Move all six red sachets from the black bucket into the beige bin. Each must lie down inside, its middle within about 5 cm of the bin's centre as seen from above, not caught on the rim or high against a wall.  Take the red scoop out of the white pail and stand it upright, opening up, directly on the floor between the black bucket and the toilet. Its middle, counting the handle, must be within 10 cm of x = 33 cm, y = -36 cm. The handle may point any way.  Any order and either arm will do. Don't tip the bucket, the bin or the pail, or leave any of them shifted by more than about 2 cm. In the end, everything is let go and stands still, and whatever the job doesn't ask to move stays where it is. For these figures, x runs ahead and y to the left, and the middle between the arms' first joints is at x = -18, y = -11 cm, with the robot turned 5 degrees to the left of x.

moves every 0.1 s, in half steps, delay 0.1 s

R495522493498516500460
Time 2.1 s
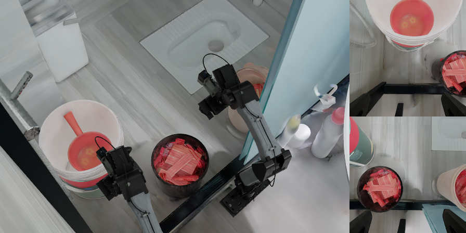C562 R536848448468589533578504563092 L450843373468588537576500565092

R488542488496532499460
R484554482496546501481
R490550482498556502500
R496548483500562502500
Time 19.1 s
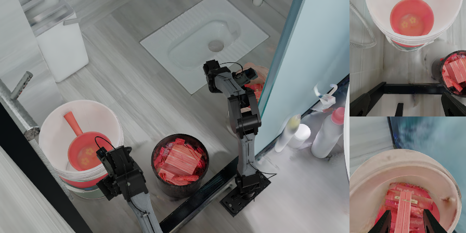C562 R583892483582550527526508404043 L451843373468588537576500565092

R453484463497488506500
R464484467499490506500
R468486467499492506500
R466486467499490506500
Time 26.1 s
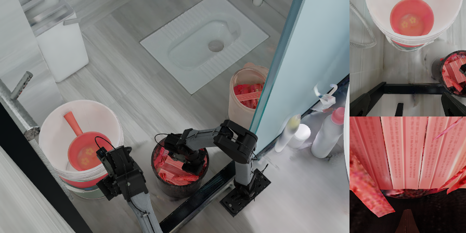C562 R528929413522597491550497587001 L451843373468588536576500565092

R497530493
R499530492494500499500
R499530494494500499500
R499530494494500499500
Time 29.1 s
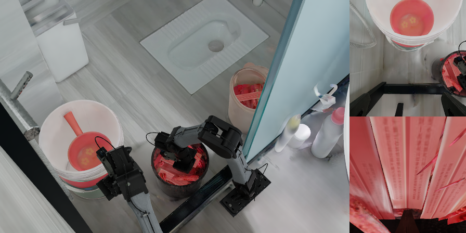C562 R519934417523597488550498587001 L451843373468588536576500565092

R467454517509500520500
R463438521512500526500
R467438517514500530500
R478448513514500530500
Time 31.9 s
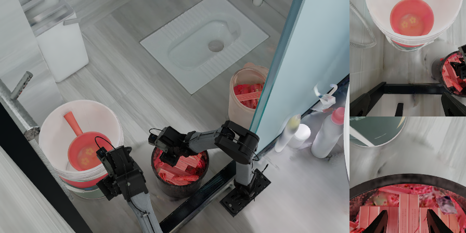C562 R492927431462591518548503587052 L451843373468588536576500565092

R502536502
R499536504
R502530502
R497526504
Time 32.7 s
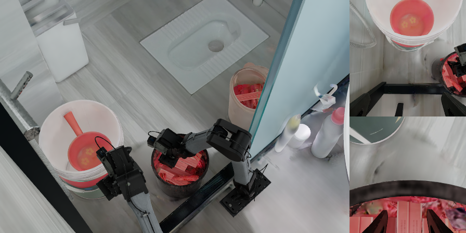C562 R491933431463591517548503587052 L451843373468588536576500565092

R493514507
R493510507
R493508507
R493508507
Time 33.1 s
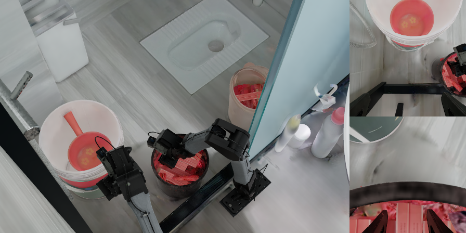C562 R491934431464592517549503587052 L451843373468588536576500565092

R493508507
R493506507
R497506506
R502506502
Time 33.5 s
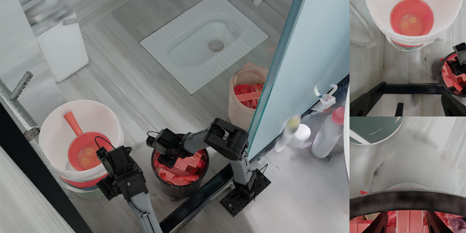C562 R490934431463591517548503587052 L451843373468588536576500565092

R502506502
R504506501
R504506501
R504506499
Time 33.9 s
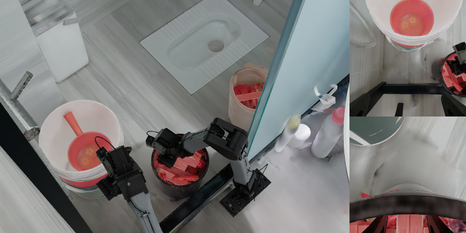C562 R489934432463591517548504587052 L451843373468588536576500565092

R504506501
R504506499
R506506499
R506506499
R506506499500500498470
R506506499500500498470
R508504499500500498486
R508504499500500498491
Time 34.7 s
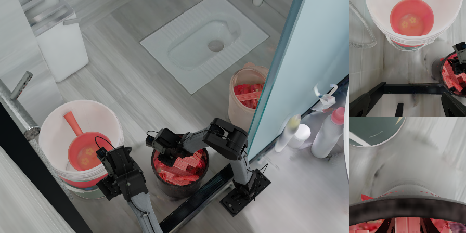C562 R489934432463591517549504587032 L451843373468588536576500565092

R508504499500500498491
R508504499500500498491
R508504499
R508504499
R508492499502498500490
R506480499504498503490
R508448499508500511490
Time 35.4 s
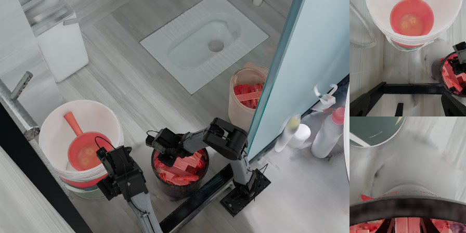C562 R489934432463591517549504587032 L451843373468588536576500565092

R508418497513500520490
R502384502516500527490
R493368505516498529490
R495368503513498522490
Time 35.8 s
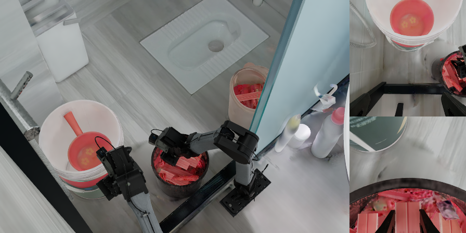C562 R491924431456587521549504587032 L451843373468588536576500565092

R498372500512498518490
R490402503510498516490
R476420511512498518490
R478446509508498513490
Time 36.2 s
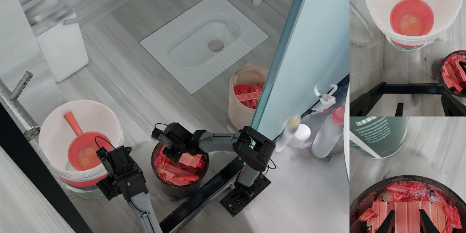C562 R492912431452585523549504587032 L451843373468588536576500565092

R485456506506498511490
R483456506506498511490
R483456506506498511490
R485458506507498509490
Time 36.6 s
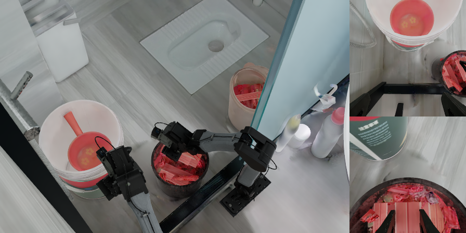C562 R492910431451584523549504587032 L451843373468588536576500565092

R490472503505498507490
R494488499
hold
hold
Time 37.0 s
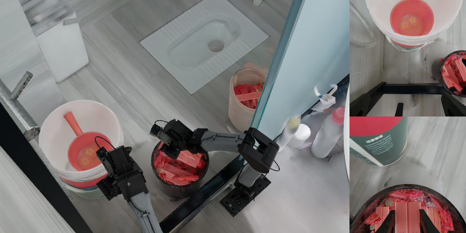C562 R490906432448582525549504587032 L451843373468588536576500565092

hold
R518492515506516501490
R538486530510532499490
R555482540512544500490
R569492540510552497490
R579504542509556495490
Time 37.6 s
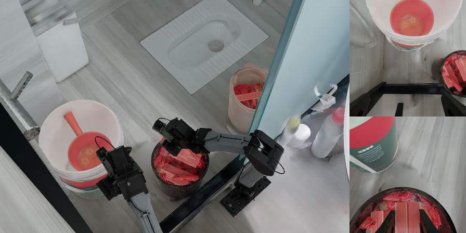C562 R493900436449578537558499581032 L451843373468588536576500565092

R585510543509560495490
R585508545510562497490
R586506545510562497490
R586506547510562497490
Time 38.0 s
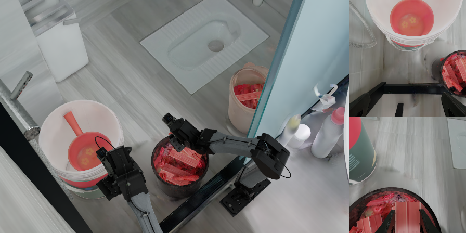C562 R503896443461574554577494564032 L451843373468588536576500565092

R588504547512562498490
R586504545512562498490
R587500543512562498490
R585496543514562498490
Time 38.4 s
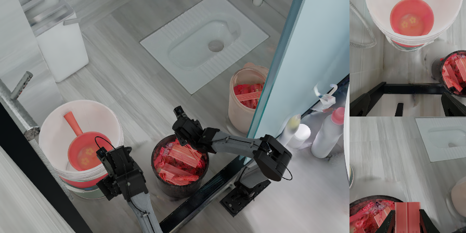C562 R515893449478570568591490540032 L451843373468588536576500565092

R581490544516562500490
R576484547518562503490
R572480551520562503490
R572480549520560503490
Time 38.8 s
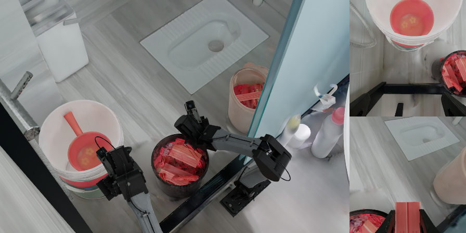C562 R527891454499565576598487512032 L451843373468588536576500565092

R572480547520560503490
R572480545520560501490
R568480544520558501490
R568480544522558503490
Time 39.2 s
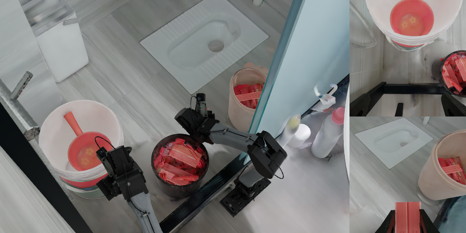C562 R538887460521559578598487483032 L451843373468588536576500565092

R568478544522558503490
R569478542522558501490
R569480542524558501490
R567480542526558502490
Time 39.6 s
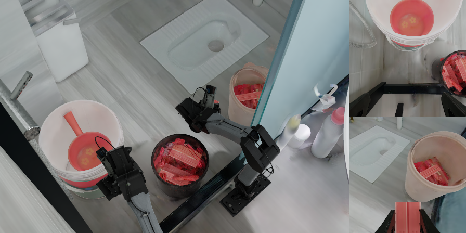C562 R548884465542554573589489456032 L451843373468588536576500565092

R567480540526558502490
R561480537528556502490
R555482536528556502490
R546486531530556502490
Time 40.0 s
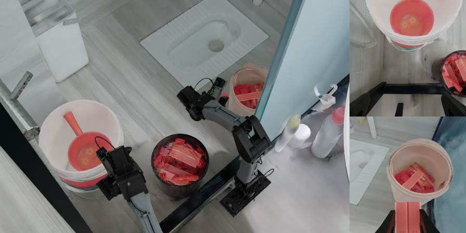C562 R557880470562548562573491433032 L451843373468588536576500565092

R536492527532556505490
R540494528536552503490
R545494535538550501490
R563496539533540497490
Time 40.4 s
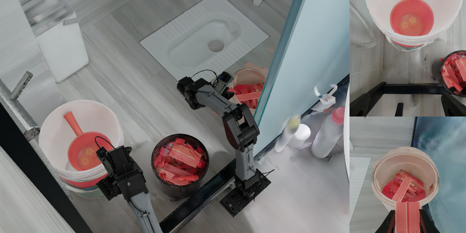C562 R564877472578543546553495415032 L451843373468588536576500565092

R572500545529530494490
R583502544518524488490
R560502533508514485490
R560508531503512480490
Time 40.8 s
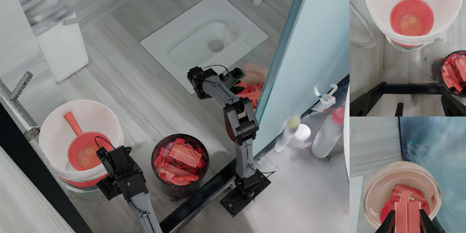C562 R575876478585538536536508407032 L451843373468588536576500565092

R566514532499514478490
R582518534497518475490
R563518525497514479490
R555530522497512479490
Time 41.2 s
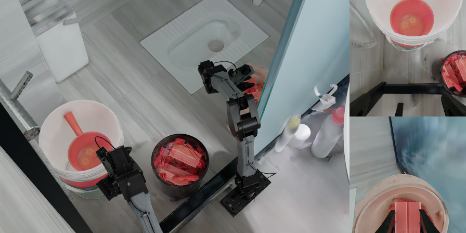C562 R585877482590532529528509404032 L451843373468588536576500565092

R553544524497512479490
R550548519495512479490
R539560512490510488490
R521562509492506497490
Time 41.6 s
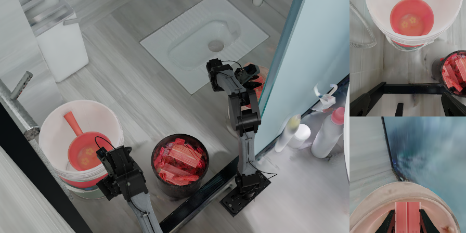C562 R593883486593527524522509403032 L451843373468588536576500565092

R513564506493504503490
R512562502491504505490
R510562499487506508490
R510562497486506512490
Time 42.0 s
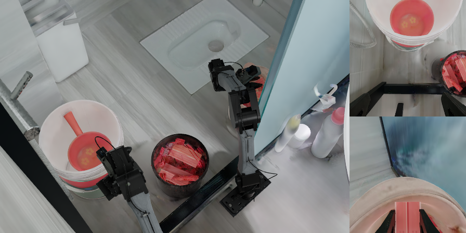C562 R594888488593529522520511403032 L451843373468588536576500565092

R508556501490506513490
R508546501492506513490
R508544503492506511490
R508546499492506511490
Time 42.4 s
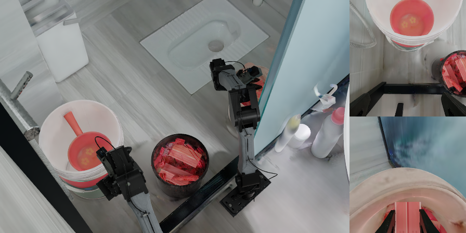C562 R594893488591535519517509402032 L451843373468588536576500565092

R508546499492506511490
R507542497493506509490
R507536497493504505490
R507530495493504503490
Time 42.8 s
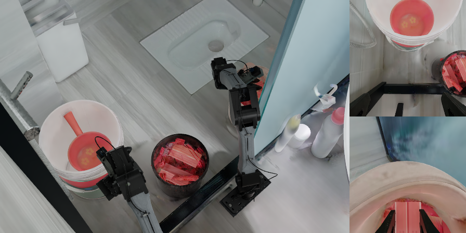C562 R594896489590541517515509402032 L451843373468588536576500565092

R507528495494504501490
R507526495494504499490
R507526495494504499490
R507522497
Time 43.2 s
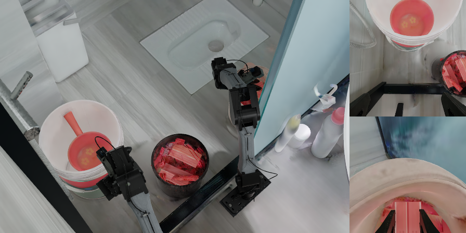C562 R595897488589542516514507401032 L451843373468588536576500565092

R504510499
hold
hold
hold
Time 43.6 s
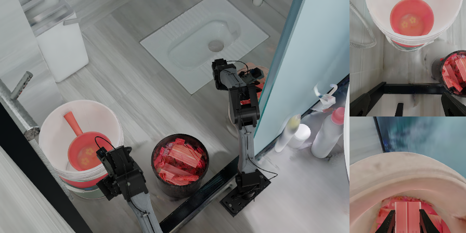C562 R595899488589542514513506401032 L451843373468588536576500565092

hold
hold
R500486500504500501514
R500470500510500501511
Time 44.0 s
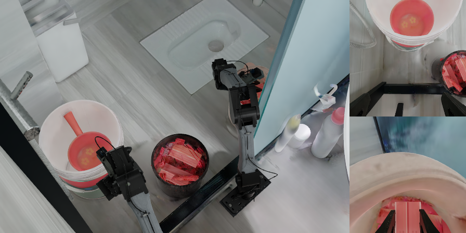C562 R595899488589542514513506401033 L451843373468588536576500565092

R486456488512494502507
R471444476512490504500
R451438459509484507500
R428444453506478511500
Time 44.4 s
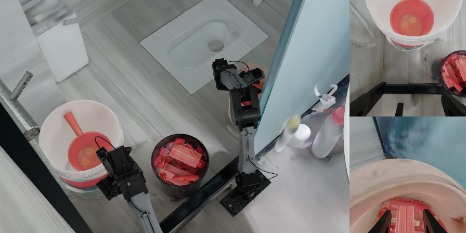C562 R594896486589543516514509401043 L451843373468588536576500565092

R439464463503482508500
R437480463497480510500
R435492458492480511500
R428494455490476513500
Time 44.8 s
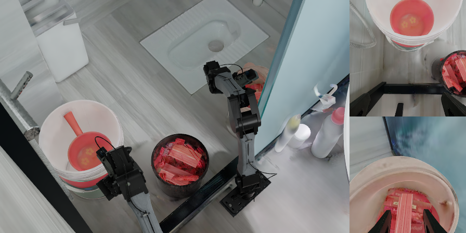C562 R585891482585546525523511403043 L451843373468588536576500565092

R446490468494482511500
R458490470495486509500
R462494470493486507500
R460494470495484507500
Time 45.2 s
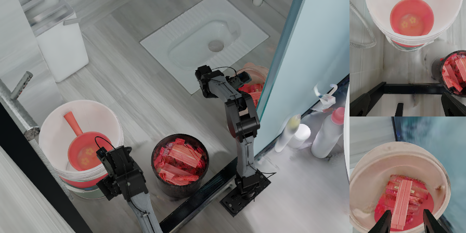C562 R577891479581551531531509405043 L451843373468588536576500565092

R464492471495486505500
R471490474495488505500
R473492476495490503500
R475492476495490503500
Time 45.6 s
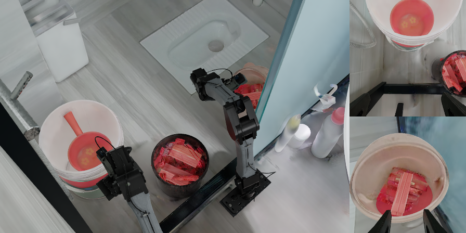C562 R572891477578553533535507407043 L451843373468588536576500565092

R477492478497490504500
R477490478497490506500
R481490479497492504500
R487490480497492504500
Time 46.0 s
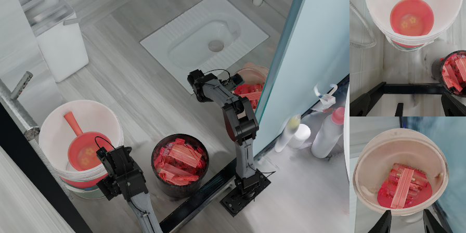C562 R569891476576555535538506408043 L451843373468588536576500565092

R490490482500494502500
R492490485
R494490485
R494492485
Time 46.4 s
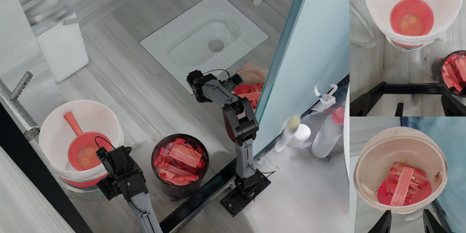C562 R569891475575556535538506408043 L451843373468588536576500565092

R495492489
R497496493
hold
hold
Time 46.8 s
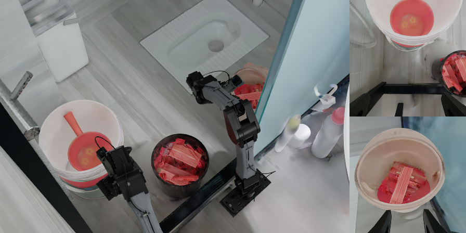C562 R568889474575556536540507408043 L451843373468588536576500565092

hold
hold
hold
R487504490494486497463
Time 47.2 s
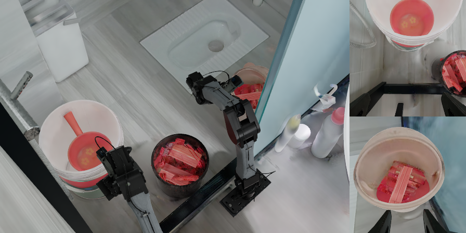C562 R568890473575556536540506409043 L451843373468588536576500565092

R477508478489470494463
R468510471483460490485
R468510469480456487500
R468514471478454485505
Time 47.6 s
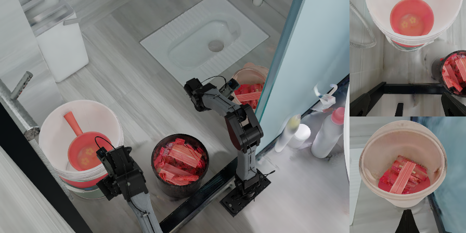C562 R564891470569556545553502415001 L451843373468588536576500565092

R468514469476454482505
R468514469476454482505
R468514471476454482500
R468516471476454484500
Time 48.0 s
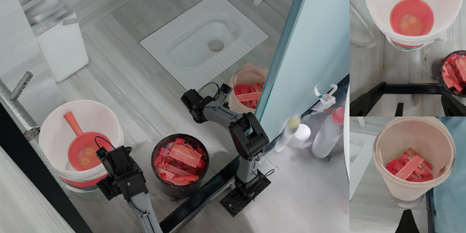C562 R559892466560557557572492431001 L451843373468588536576500565092

R466516471476454484500
R464518471476452482500
R464520471478452483500
R464520469478452483500
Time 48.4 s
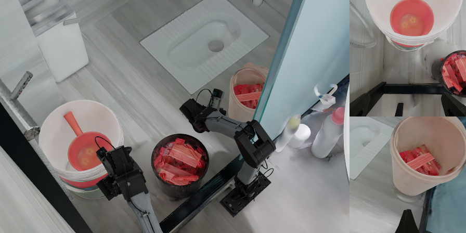C562 R554894462549559565586481453001 L451843373468588536576500565092

R464520469478454485500
R462520468478454485500
R462520470478454485500
R462522470478452485500
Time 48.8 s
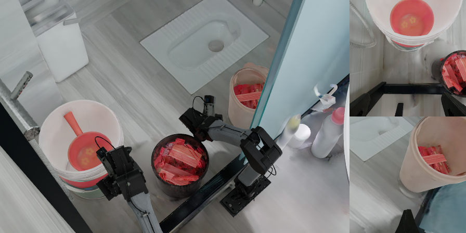C562 R549896457536562569593471477001 L451843373468588536576500565092

R460522470478452487500
R460522468478452487500
R458522468480452487500
R458524466480452487500
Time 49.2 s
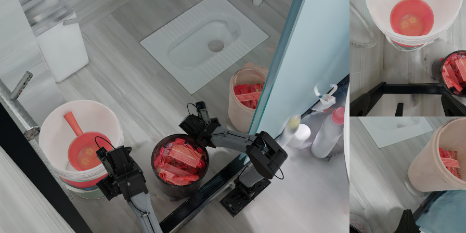C562 R543898453523567570593464504001 L451843373468588536576500565092

R458524466480452487500
R460522470480452487500
R462520472479450489500
R465520475477450489500
